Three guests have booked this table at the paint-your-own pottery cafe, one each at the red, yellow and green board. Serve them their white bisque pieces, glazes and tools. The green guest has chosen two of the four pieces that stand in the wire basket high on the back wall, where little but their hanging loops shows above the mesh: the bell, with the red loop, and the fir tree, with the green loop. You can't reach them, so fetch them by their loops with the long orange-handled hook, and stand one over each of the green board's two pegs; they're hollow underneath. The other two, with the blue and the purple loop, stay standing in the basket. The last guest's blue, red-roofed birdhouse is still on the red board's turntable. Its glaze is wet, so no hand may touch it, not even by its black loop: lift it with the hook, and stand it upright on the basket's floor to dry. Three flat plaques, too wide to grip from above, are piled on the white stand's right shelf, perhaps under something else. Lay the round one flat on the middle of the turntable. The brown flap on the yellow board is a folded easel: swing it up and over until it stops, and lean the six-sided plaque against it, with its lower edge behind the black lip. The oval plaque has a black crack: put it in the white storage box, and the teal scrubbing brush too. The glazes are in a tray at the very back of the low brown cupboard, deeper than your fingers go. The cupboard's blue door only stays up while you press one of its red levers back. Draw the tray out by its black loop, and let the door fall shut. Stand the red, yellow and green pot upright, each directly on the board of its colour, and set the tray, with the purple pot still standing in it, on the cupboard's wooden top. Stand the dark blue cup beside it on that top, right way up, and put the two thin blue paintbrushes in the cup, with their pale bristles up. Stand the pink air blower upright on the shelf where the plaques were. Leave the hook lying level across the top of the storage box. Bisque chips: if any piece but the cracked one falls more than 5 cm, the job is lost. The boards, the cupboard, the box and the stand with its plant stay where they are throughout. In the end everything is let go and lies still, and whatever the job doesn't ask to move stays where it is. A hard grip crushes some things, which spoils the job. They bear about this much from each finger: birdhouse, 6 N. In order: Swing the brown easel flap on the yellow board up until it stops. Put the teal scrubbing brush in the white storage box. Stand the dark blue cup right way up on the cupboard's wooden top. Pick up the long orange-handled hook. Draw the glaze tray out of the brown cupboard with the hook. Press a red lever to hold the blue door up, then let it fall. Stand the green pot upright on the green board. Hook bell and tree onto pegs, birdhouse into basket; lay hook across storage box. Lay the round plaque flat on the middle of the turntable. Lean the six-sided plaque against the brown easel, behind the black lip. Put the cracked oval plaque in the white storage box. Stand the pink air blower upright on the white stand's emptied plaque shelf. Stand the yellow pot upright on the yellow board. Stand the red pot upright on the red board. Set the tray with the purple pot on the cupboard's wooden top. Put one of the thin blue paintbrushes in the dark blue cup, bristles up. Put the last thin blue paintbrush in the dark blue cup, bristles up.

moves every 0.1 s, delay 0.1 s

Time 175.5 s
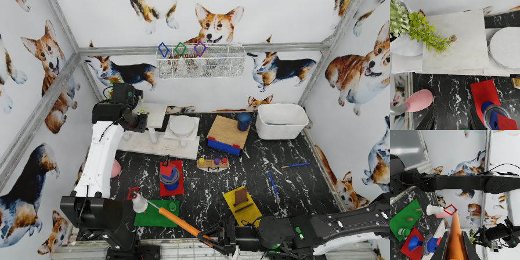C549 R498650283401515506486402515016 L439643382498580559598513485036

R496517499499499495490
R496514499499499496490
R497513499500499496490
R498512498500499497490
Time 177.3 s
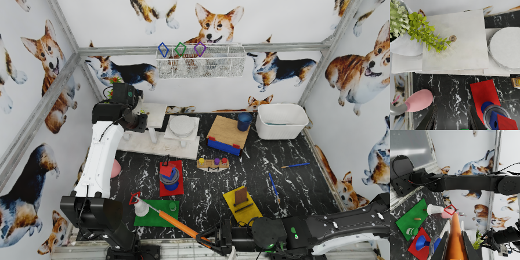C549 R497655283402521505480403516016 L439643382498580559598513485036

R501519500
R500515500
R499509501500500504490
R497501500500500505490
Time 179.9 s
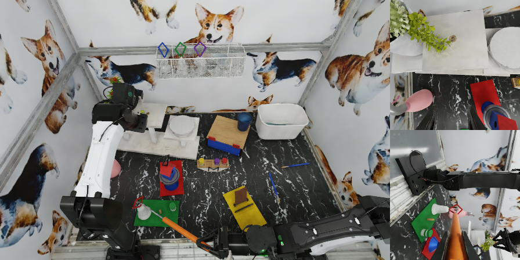C549 R497673284402520505481403516016 L439643382498580559598513485036

R503501496500501499490
R506502492
R511502490
R515501490
R517499493499503499490
R517499494498503499490
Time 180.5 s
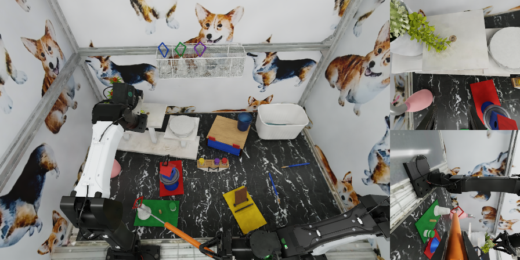C549 R501673280402520504481403514016 L439643382498580559598513485036

R518503491499499497490
R520507489500496496490
R526507495501492495490
R531506500501489494490
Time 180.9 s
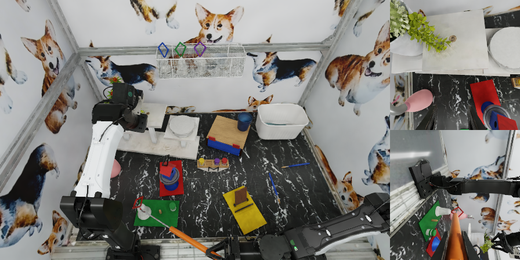C549 R505673277402520501480403514016 L439643382498580559598513485036

R537495511501488497490
R541486518501487500490
R544482522502489502490
R544481520503489502490
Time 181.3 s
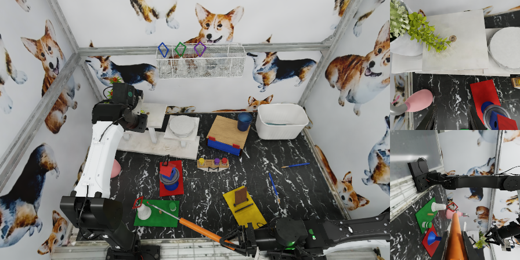C549 R516666286401515497485402512016 L439643382498580559598513485036

R538482514503491501490
R532481510503492500490
R522484498502491501490
R517486499501493500490
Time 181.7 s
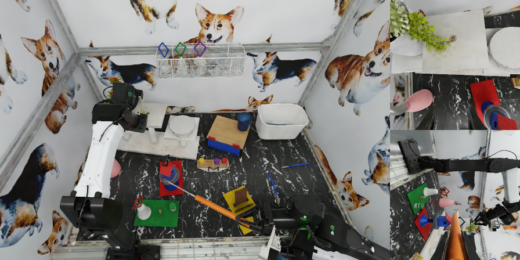C549 R528660298401510503490401509016 L439643382498580559598513485036

R514489503501495500490
R511489504501497500490
R508490506500498500490
R504492503500497499490
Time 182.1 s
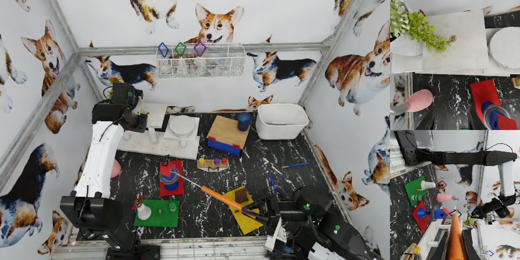C549 R532657303401510504491401507016 L439643382498580559598513485036

R503492507500499499490
R502492504
R501493502
R501493502500499500490
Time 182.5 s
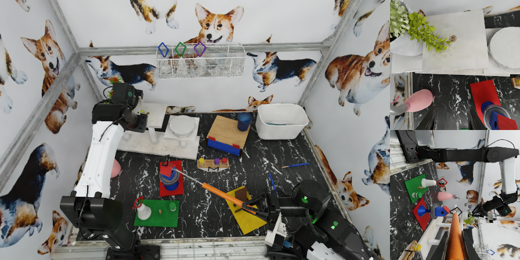C549 R533657306401511505489401508016 L439643382498580559598513485036

R501493504
R500492504500500500490
R500492504
R499493504499500500490
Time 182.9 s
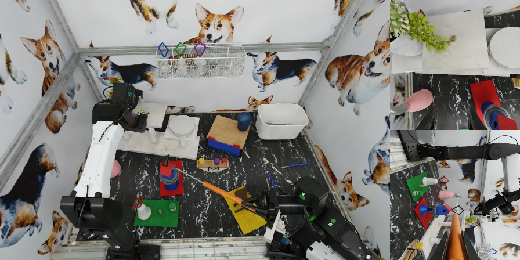C549 R533658309401512506488401510016 L439643382498580559598513485036

R499494503
R499493501
R500492499
R500492498
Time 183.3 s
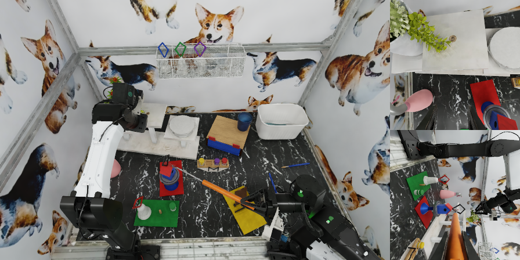C549 R533659310401513506488401511016 L439643382498580559598513485036

R501492498
R501492498
R500492498
R500493497
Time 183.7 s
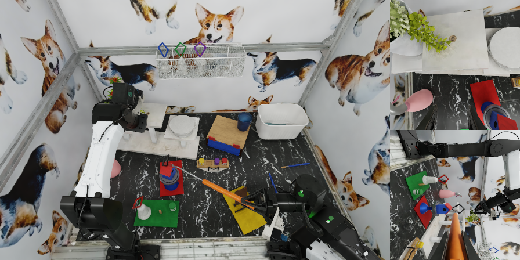C549 R533658310401512507488401510016 L439643382498580559598513485036

R500497498
hold
R500502499
hold
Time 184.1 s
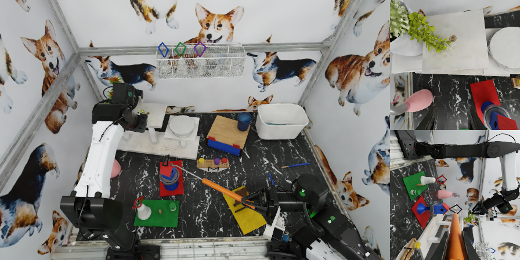C549 R533656310401512506489401509016 L439643382498580559598513485036

hold
hold
hold
hold
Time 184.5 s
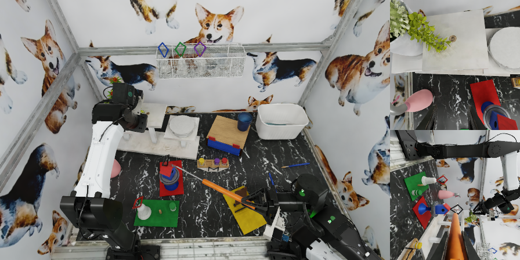C549 R533657310401512506488401510016 L439643382498580559598513485036

hold
R497500503
R494500505500502500490
R491500506
R490499507502502501490
R489498510502503502490
R488498511502503502490
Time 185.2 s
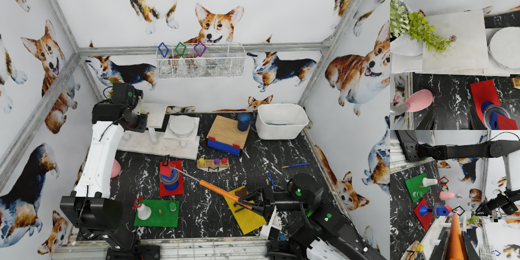C549 R530658310401513505487402512016 L439643382498580559598513485036

R487497511503503502490
R487496512503502502490
R487495513503502502490
R487493513504502503490
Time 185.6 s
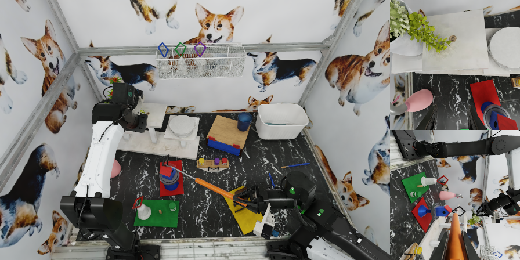C549 R526658313401514505487402513016 L439643382498580559598513485036

R490489508502501502490
R493487504501501500490
R497479502
R500476500
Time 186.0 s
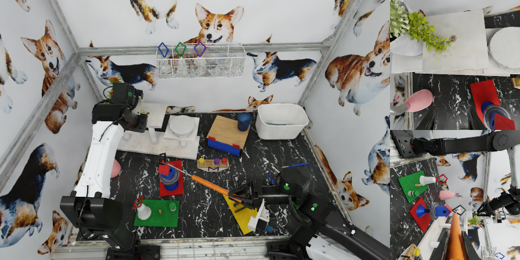C549 R523656315401514505486402513016 L439643382498580559598513485036

R502478500
R502482500
R503482502498503498490
R504479504498504498490
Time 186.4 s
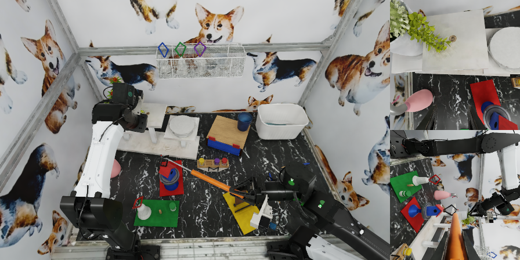C549 R523648315401514506487402513016 L439643382498580559598513485036

R507468508498507498490
R510458511500509499490
R512449515501511500490
R514448518502512500490
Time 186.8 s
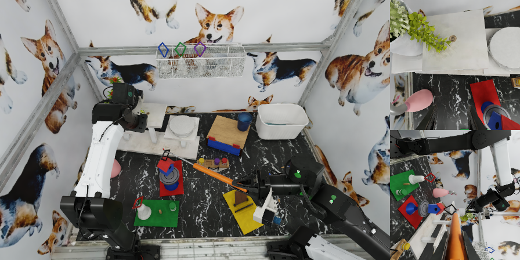C549 R525637317402516510486402516016 L439643382498580559598513485036

R515450520501512500490
R515452522501512499490
R516455523500512499490
R516455523500511499490
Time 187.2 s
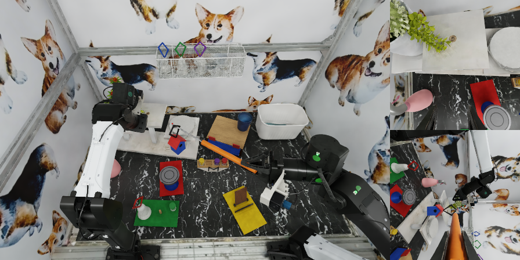C549 R529618323404514522489402516016 L439643382498580559598513485036

R516457523500512499490
R516458522500511499490
R516459523500511499490
R518459525499512499490
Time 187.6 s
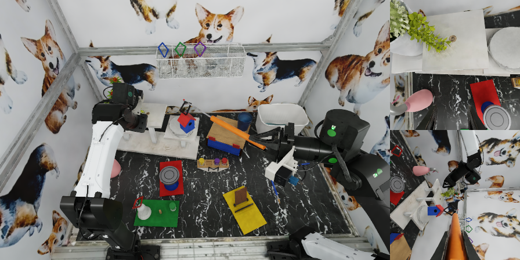C549 R534600333408515536491402518016 L439643382498580559598513485036

R517460526500512499490
R517462528500512499490
R516465531500512500490
R516466533501512501490
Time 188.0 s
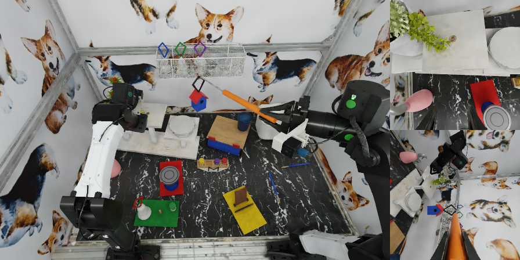C549 R539585342413514547494402518016 L439643382498580559598513485036

R515466536504511503490
R514465537507511504490
R512467539510510505490
R511468540512509506490
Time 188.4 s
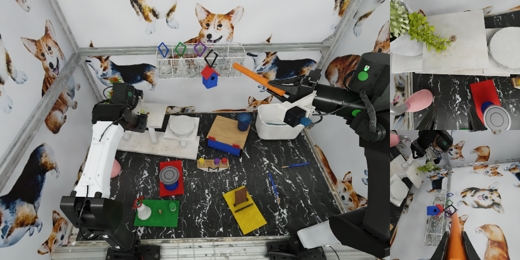C549 R543575352417509556499401515016 L439643382498580559598513485036

R511472543513509506490
R511470545515509506490
R508473535515507505490
R507479535514507503490
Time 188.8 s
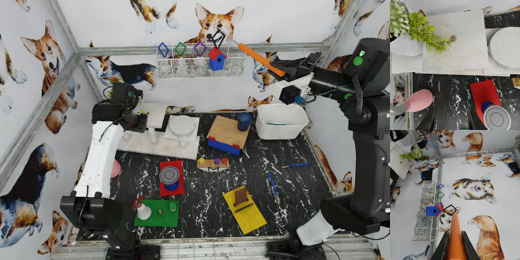C549 R545570365421502562504400509016 L439643382498580559598513485036

R507485537513507502490
R507490540511507502490
R507497543510507501490
R506501540509506500490
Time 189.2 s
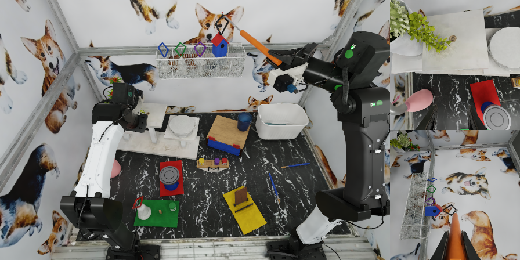C549 R546568375424497565506400502016 L439643382498580559598513485036

R505501532508505500490
R505500527508505499490
R505500522508504499490
R505501520508504499490
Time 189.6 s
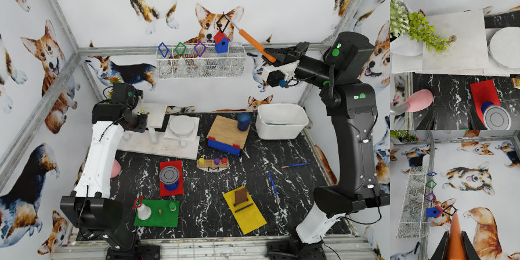C549 R546572384425496566506400502016 L439643382498580559598513485036

R504500516508504499490
R504499513508503498490
R505495508509503498490
R505494506509503498490
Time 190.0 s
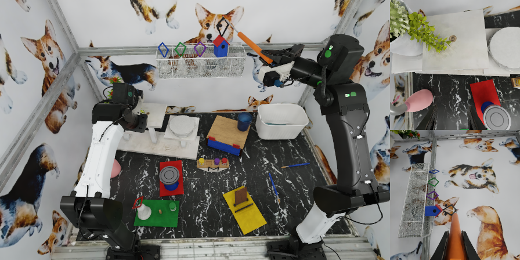C549 R546575388426497567506400502016 L439643382498580559598513485036

R505498508507503498490
R505498506506503499490
R505497505507503499490
R505495504507503499490
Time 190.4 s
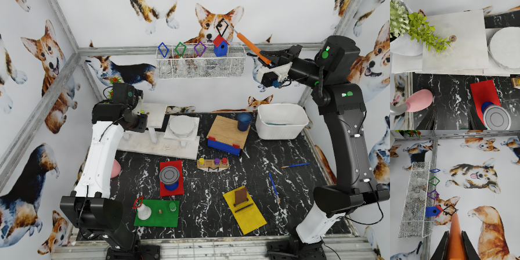C549 R546578390426498567505400503016 L439643382498580559598513485036

R505490500508503499490
R506485497509503499490
R506485497509503499490
R506485497509503499490
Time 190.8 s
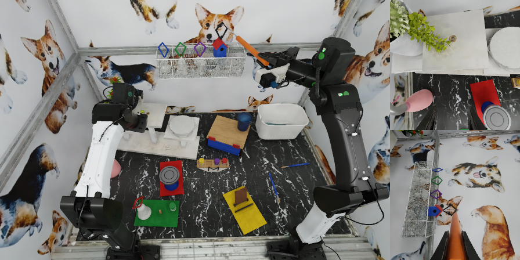C549 R546580392426499567505400505016 L439643382498580559598513485036

R506485497509503499490
R505486496508502499490
R504488496506502500490
R502492496504501500490
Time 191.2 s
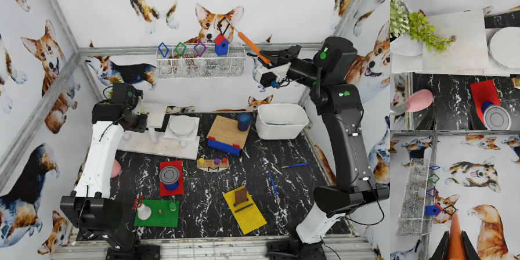C549 R547577392427497568504400499016 L439643382498580559598513485036

R501496497
hold
R500505503
R499506503
